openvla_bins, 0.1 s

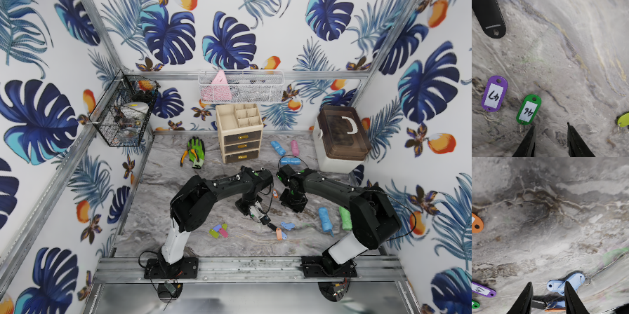R 240 230 878, 3 63 78, 83 43 -37, 33. L 53 244 875, 0 70 72, -77 46 -45, 33. Camera 892, 0 -62 -79

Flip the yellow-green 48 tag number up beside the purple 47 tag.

126 138 122 127 147 153 89 124 128 128 130 106 106 88
